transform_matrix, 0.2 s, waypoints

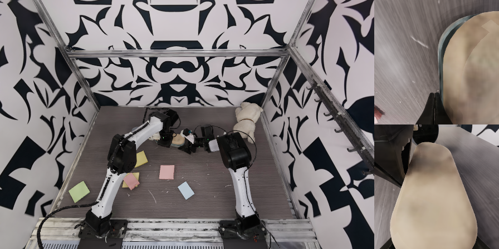R 450 -27 12, 21 90 -39, 97 -23 0, 74. L 421 55 36, 4 -1 -100, 97 -24 4, 0. Camera -118 -66 901, 62 1 -78, 1 -100 0
right matrix: 0.093 0.973 0.212 0.450 0.377 -0.231 0.897 -0.027 0.922 -0.003 -0.388 0.012; gripper: 0.074
left matrix: 0.242 0.969 0.043 0.421 0.970 -0.241 -0.014 0.055 -0.004 0.045 -0.999 0.036; gripper: 0.000

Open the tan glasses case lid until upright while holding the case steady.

right matrix: 0.086 0.978 0.191 0.446 0.374 -0.210 0.903 -0.027 0.923 -0.007 -0.384 0.010; gripper: 0.033
left matrix: 0.242 0.953 0.182 0.455 0.970 -0.238 -0.041 0.049 0.004 0.187 -0.982 0.073
